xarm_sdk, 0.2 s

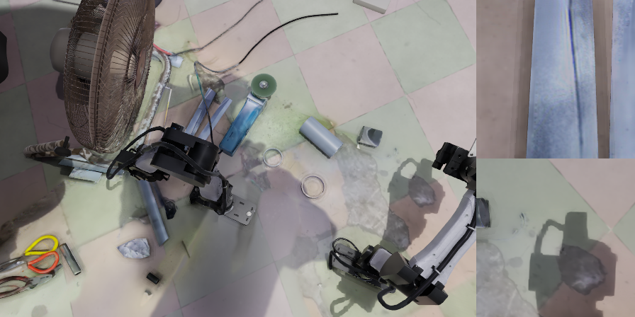R 279 -272 320, 50 1 -87, 2 -100 0, 92. L 103 427 16, 72 -5 -70, -1 -100 5, 33. Camera -189 85 1258, 26 12 -96, 42 -91 0
right.set_servo_cartesian([279.3, -272.0, 320.4, -179.7, -29.8, 0.9])
right.set_gripper_position(850)
left.set_servo_cartesian([102.8, 426.9, 16.2, 175.6, -45.7, 2.3])
left.set_gripper_position(303)

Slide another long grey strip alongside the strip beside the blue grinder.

right.set_servo_cartesian([279.4, -271.9, 320.4, -179.7, -29.8, 0.9])
left.set_servo_cartesian([103.4, 435.0, 21.2, 178.6, -46.3, -0.2])
left.set_gripper_position(242)
